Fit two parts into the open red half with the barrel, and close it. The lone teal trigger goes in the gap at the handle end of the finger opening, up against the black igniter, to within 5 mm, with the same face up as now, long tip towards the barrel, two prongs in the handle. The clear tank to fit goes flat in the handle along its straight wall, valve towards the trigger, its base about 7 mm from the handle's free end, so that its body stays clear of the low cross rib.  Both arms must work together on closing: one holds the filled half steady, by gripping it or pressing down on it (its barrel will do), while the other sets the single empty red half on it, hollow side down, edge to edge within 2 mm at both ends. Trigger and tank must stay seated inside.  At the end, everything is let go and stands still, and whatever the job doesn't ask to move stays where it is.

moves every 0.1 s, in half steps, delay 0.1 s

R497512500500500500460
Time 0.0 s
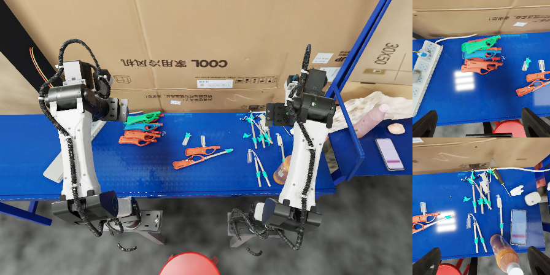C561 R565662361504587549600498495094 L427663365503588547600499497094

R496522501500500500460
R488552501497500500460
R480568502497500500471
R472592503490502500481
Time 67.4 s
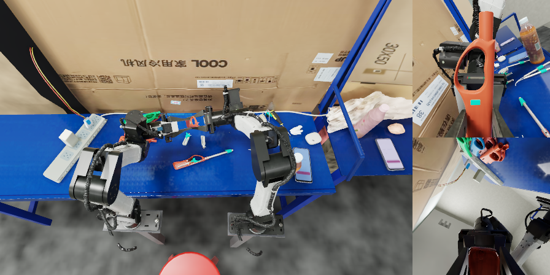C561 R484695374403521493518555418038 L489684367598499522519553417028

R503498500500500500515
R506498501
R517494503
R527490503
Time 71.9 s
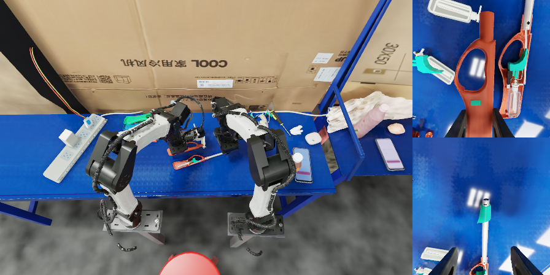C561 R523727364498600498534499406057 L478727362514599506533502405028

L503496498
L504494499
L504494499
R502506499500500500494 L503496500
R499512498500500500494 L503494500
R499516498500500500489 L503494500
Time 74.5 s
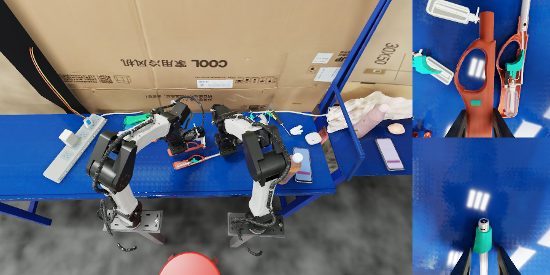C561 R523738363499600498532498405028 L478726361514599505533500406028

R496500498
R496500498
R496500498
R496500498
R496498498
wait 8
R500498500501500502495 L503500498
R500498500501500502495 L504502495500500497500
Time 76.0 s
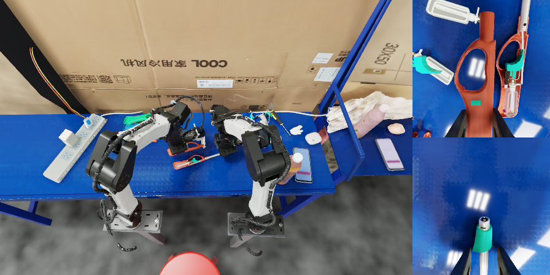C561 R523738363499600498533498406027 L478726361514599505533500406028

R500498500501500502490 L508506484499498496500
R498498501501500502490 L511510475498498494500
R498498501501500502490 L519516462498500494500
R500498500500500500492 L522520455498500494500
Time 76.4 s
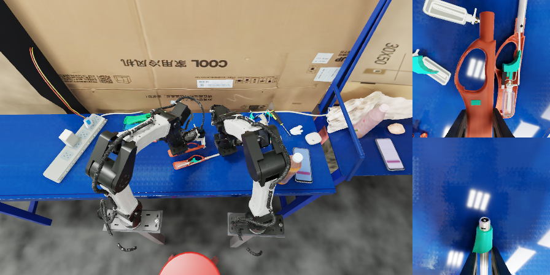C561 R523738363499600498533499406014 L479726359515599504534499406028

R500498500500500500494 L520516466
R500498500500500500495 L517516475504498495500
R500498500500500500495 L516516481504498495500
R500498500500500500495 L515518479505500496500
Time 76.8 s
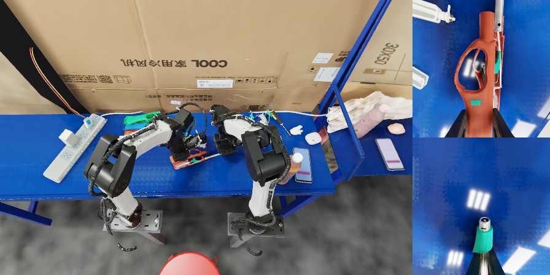C561 R523738363499600498533499406008 L481728354516599502534496406028

R500498500500500500505 L513514483
L511516487505500496500
L509518491505500496500
L507520493
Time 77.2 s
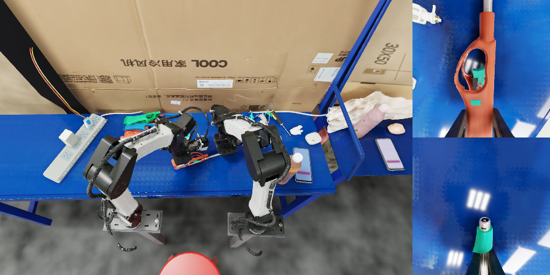C561 R523738363499600498533499406008 L482730351517599502534496406028

L505520494
L505518496
L503516498
L503514498
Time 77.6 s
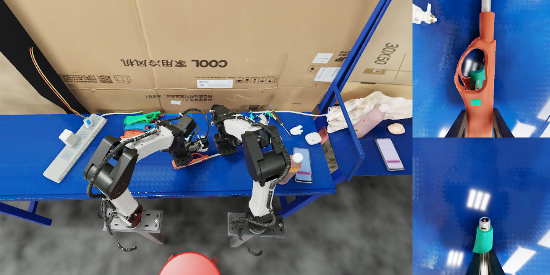C561 R523738363499600498533499406008 L483731351517599502534496406028

L502514496
L502514496
L501514494
L501514494
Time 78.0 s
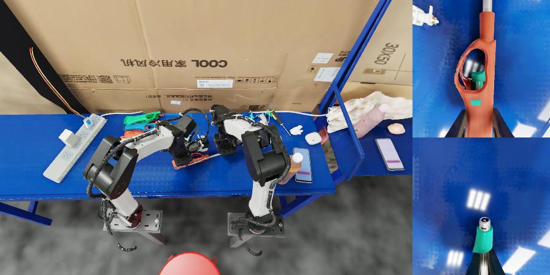C561 R523738363499600498533499406008 L483731351517598503534497406028

L501514494
L501514494
L501514494
L502510496
L503504500
hold
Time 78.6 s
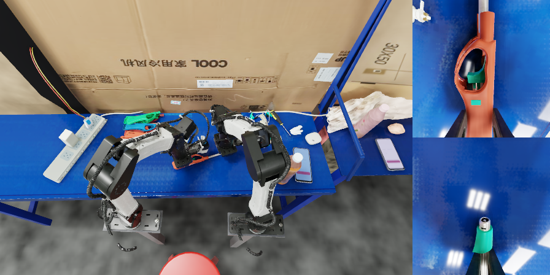C561 R523738363499600498533499406008 L483733350517598503534497406028

hold
hold
hold
hold
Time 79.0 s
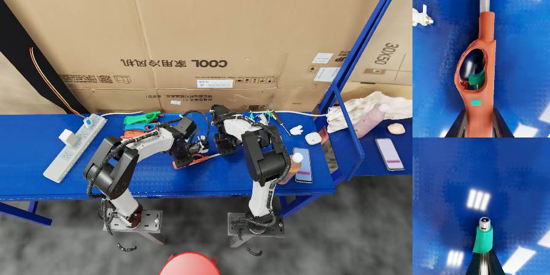C561 R523738363499600498533499406008 L483733350518598504534497406028

hold
L500502503
L501502504
L501502504
L501504504
L500504503
L500504503
L500504503
L498504501
L498504501
L498504501
L498504501
L498504501
L498504501
L498504501
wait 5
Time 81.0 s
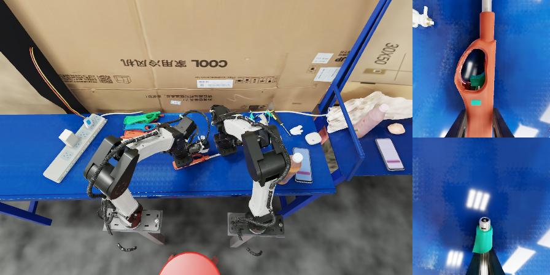C561 R523738363499600498533498406008 L484733351518598504534497406028

hold
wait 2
L500502500
L500504500
L500508500
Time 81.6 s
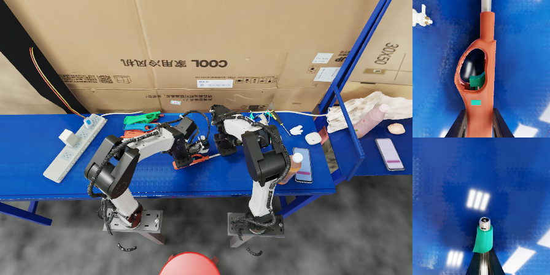C561 R523738363499600498533498406008 L484733351518598504534497406028

L499510498
L498510497
L496510495
L496508495
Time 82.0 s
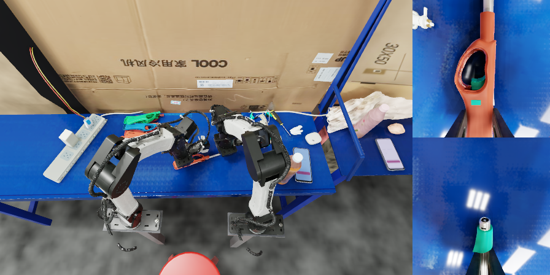C561 R523738363499600498533498406008 L484734351518598504534498406028

L496508495
L496506495
L495506494
L495506494
L495506494
L496504495
L496504495
L496504495
L496504495
L496504495
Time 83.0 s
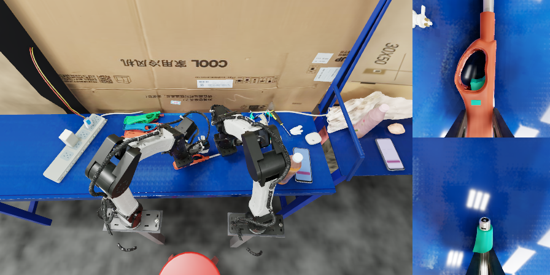C561 R523738363499600498533498406008 L484735351518598504534498406028

L498502497
L498502497
L498502497
L498502497
L498502497
L498502497
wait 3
L499500498500500500521
L500500500500500500521
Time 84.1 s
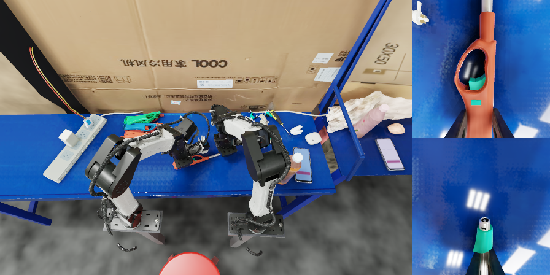C561 R523738363499600498533498406008 L484735350518598504534497406032

L500496500500500500513
L501494502
L501488502
L501480502
L502460503
L502440503
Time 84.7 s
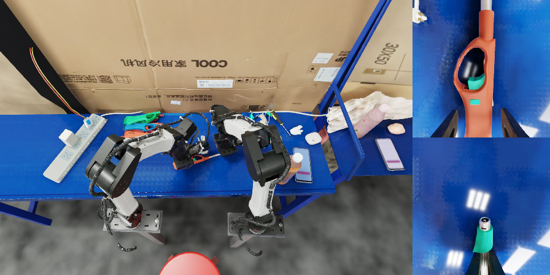C561 R523738363499600498533498406008 L483735350518598503534497406048

L504424505
L506416508
L504426505
L500442500
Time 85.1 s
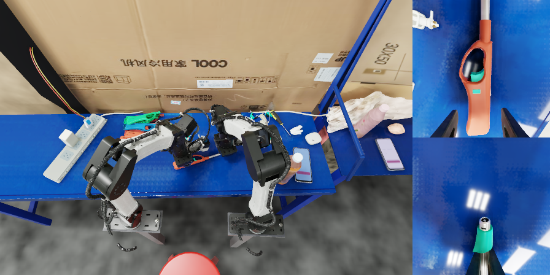C561 R523738363499600498533498406008 L484729351518598503534497406048

L499458498
L500464500
L502464503
L505464506505500496500
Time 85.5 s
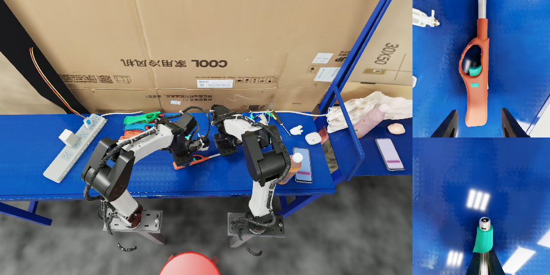C561 R523738363499600498533498406008 L483727350517599501534496406048

L506464508506500495500
L506464508506500495500
L506464508506500495500
L506464508506500495500
L507464510506500495500
L506464508506500495500
L506468508505500496500
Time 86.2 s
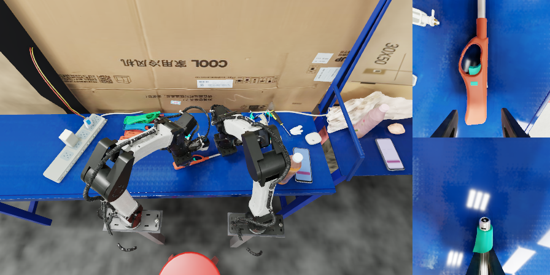C561 R523738363499600498533498406008 L483726350517599502534496406048

L504476505
L504478505
L504480505
L504480505
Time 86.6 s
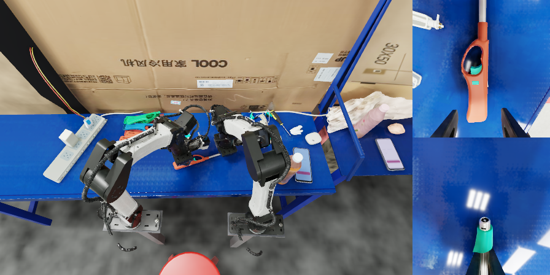C561 R523738363499600498533498406008 L483725350517598503534496406048

L504480505
L504480505
L504482505
L504480505
L504484505
L502486503
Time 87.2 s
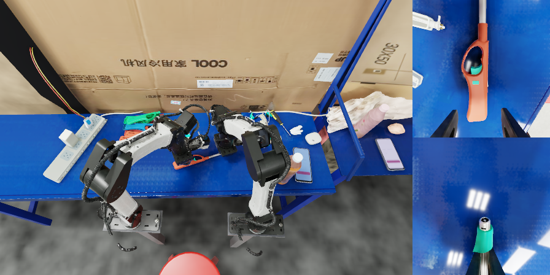C561 R523738363499600498533499406008 L484725350517598503534497406048

L502486503
L502486503
L502486503
L502486503
L501492502
hold
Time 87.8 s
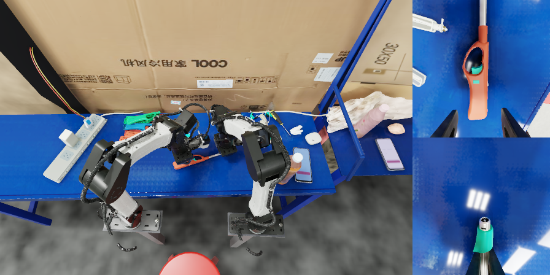C561 R523738363499600498533499406008 L484723351518598504534497406048

hold
hold
R500500497500500500533
R500500497500500500533
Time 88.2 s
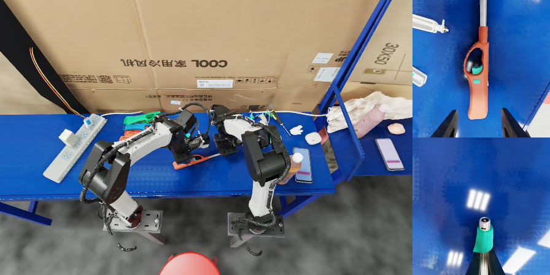C561 R523738363499600498533499406014 L484723351518598504534497406048

R500498497500500500519
R500498497
R500492497
R500486497
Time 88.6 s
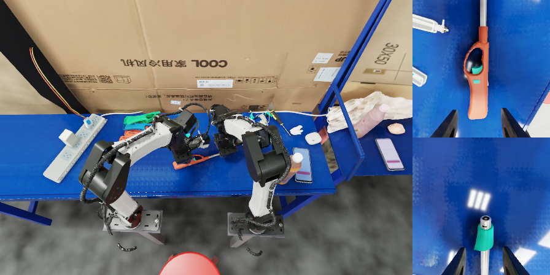C561 R523737363499600499533499406040 L484723351518598504534497406048

R500468497
R503454493
R505440486493500497500
R506434478490500497500
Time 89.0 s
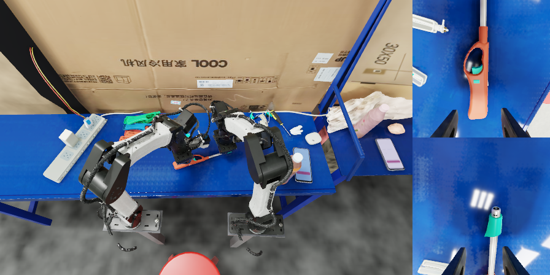C561 R522732366497600503533503406040 L484723351518598504534497406048

R510442473488500497500
R512452469486500495500
R511470467486500495500
R511482470486500495500
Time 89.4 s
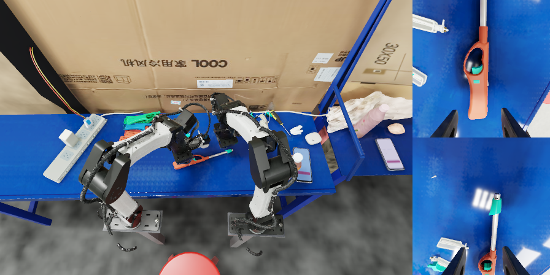C561 R522722367497600504533505406040 L484723351518598504534497406048

R510492473486500495500
R508496477489500495500
R508500480490500497500
R506502481490500497500
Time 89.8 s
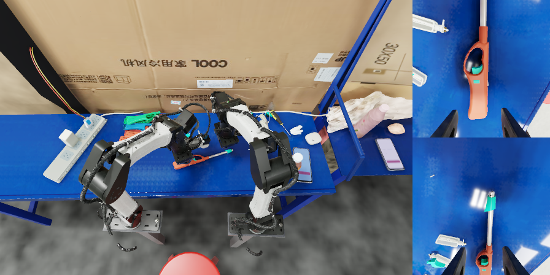C561 R522720365498600502533503406040 L484723351518598504534497406048

R506502481490500497500
R507502483493500497500
R505502484493500497500
R505502484493500497500
R505502484493500497500
R505502484493500497500
R505502484493500497500
R505502484493500497500
R505504484493500497500
R505504484493500497500
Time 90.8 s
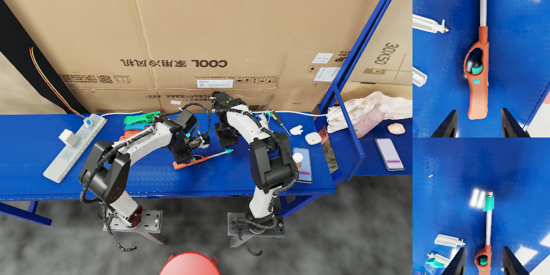C561 R522720365498600501533502406040 L484723351518598504534497406048

R505504486493500497500
R503504488493500497500
R505504489494500499500
R503504490
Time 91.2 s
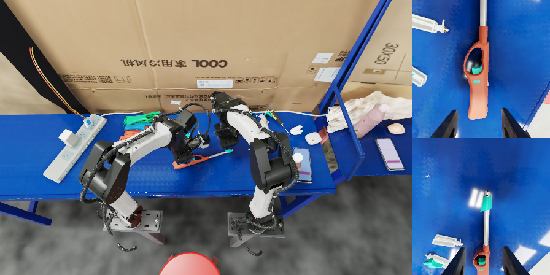C561 R522720364498600500533501406040 L484723351518598504534497406048

R503504490
R503504490
R503504490
R503504490
R503504490
R503504493
R503504493
R501504494
R501504494
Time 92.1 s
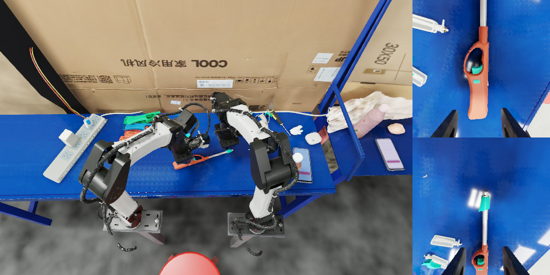C561 R523720364499600500533500406040 L484723351518598504534497406048

R502504496
R502504496
R502504496
R501504494
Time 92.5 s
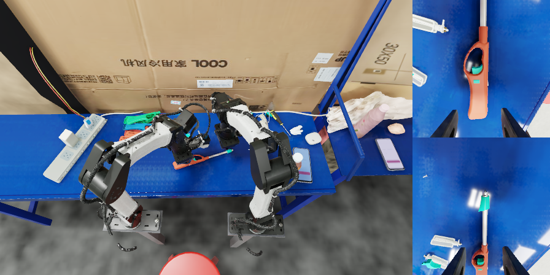C561 R523720364499600499533500406040 L484723351518598504534497406048

R501504494
R501504494
R500504497
R501504494
